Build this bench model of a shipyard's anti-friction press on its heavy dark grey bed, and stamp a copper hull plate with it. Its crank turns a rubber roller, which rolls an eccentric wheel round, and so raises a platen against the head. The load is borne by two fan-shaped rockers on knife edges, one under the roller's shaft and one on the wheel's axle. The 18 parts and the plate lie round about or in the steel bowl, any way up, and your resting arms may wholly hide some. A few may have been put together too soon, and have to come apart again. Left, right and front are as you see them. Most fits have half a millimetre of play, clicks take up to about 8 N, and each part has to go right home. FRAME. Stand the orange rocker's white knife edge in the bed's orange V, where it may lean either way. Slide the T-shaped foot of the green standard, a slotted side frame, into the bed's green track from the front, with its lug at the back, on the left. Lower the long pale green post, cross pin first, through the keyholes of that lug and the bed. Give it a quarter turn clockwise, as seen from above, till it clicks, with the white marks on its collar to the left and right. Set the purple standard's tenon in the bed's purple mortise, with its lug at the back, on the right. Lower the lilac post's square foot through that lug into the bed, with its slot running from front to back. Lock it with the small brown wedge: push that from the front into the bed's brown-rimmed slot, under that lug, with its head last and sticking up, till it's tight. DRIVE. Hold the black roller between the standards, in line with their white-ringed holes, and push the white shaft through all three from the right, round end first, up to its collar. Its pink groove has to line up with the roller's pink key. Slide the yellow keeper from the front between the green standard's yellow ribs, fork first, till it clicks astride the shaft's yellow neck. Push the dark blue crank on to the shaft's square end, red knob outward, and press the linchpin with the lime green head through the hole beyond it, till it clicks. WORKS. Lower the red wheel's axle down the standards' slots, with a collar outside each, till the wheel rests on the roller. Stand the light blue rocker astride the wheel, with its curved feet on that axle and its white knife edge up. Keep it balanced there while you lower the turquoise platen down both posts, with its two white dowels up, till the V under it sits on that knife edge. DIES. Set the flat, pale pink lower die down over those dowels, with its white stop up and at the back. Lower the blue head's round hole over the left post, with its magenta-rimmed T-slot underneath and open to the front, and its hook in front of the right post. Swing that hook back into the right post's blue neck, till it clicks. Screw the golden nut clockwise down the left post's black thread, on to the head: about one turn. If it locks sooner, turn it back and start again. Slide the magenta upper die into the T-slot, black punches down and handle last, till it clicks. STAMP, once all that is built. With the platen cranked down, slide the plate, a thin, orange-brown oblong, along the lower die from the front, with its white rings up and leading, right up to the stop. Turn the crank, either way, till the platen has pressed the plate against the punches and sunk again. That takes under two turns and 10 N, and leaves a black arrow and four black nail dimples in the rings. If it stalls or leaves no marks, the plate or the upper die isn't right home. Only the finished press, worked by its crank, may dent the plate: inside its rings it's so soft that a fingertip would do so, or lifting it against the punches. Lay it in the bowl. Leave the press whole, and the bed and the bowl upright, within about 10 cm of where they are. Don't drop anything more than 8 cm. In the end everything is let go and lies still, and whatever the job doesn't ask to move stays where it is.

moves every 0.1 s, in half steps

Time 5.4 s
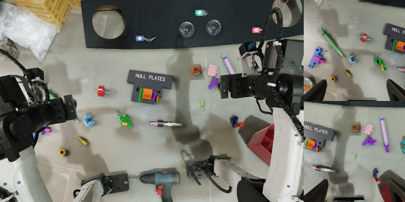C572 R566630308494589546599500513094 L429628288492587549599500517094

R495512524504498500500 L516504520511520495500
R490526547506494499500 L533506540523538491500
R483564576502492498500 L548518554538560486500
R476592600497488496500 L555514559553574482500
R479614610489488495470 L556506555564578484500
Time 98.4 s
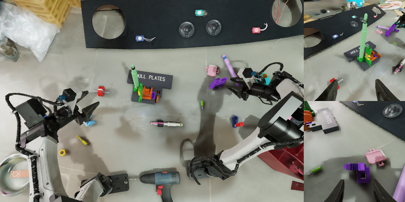C572 R590685333428549549556500583043 L445652303564534569573500432059

R471514523
R479508520
R483504520
R481502520
R480500518
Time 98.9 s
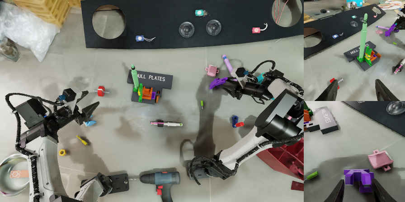C572 R585690335427549548556502583043 L445652303564534569573500432059

R478498513502498498500
R485492510
R491486511
R495486507
R495486507
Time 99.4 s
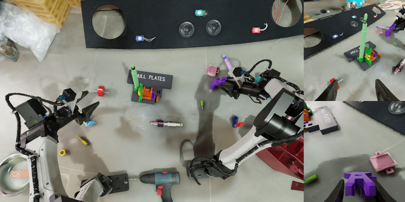C572 R583691336427550547556503583043 L445652303564534569573500432059

R495486507
R495486505
R495486505
R500486504
R502488504
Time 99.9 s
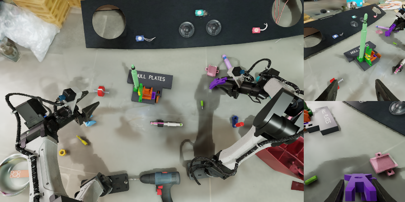C572 R582690336427550547555502583043 L445652303564534569573500432059

R502488502
R502492502
hold
hold
hold
hold
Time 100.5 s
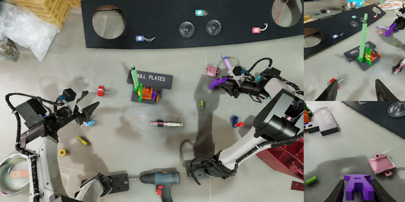C572 R582689337427550548555501583043 L445652303564534569573500432059

R500500500500500500460
R500500500500500500460
R500500500500500500474
R500500500500500500474
R500500500500500500474
R498490496498500502490
R495480493496500503490
R495458491496500503490
R495436491496500503490
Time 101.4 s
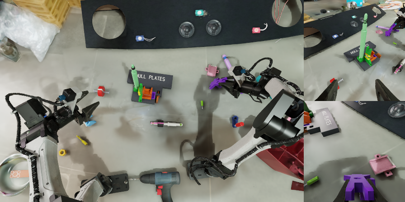C572 R582687336427550547555502583027 L445652303564534569573500432059

R500430498498500502490
R503434504502500498490
R500460500
R497480496
R497490494493500505490
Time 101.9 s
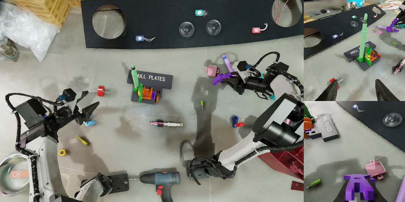C572 R583679337428549549555498583027 L445652303564534569573500432059

R497492496496500503490
R498492496
R498492498
R498492498
R500494500
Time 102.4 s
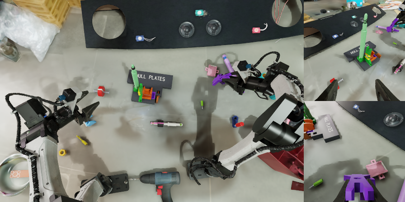C572 R582678337428550548555500583027 L445652303564534569573500432059

hold
hold
hold
hold
R487488490494500499490
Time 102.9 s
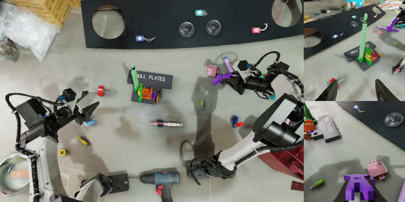C572 R582678337428550548555501583027 L445652303564534569573500432059

R472478480488500497490
R429468471483494492490
R394470461478488485490
R366488456472482479490
R362506455469482474490
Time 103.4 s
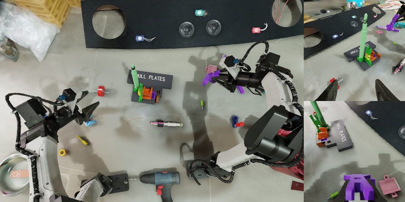C572 R563667333426556538546501589027 L445652303564534569573500432059

R366520461471486472490
R371526466474488469490
R374528477484490468490
R375526487492490467490
R374530495500490470490
